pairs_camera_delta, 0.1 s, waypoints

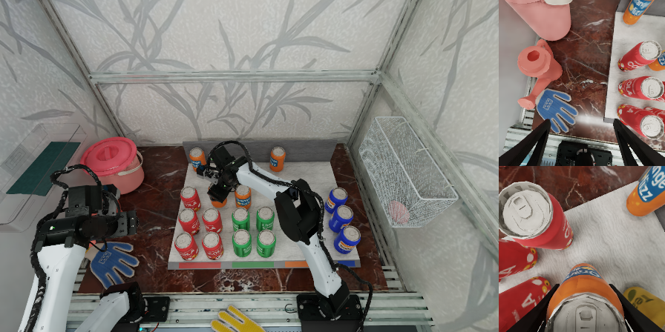R -130 102 928, -44 42 79, 39 -70 59, 66. L -390 178 719, -7 18 98, 99 -13 9, 83. Camera 877, -1 -64 -77

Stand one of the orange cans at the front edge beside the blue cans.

R: position x=-8 y=-43 z=-43 rotation rx=+0.9 ry=-0.6 rz=+0.5 grip=-16 | L: position x=+0 y=+0 z=+0 rotation rx=-0.1 ry=+0.3 rz=+0.5 grip=+1
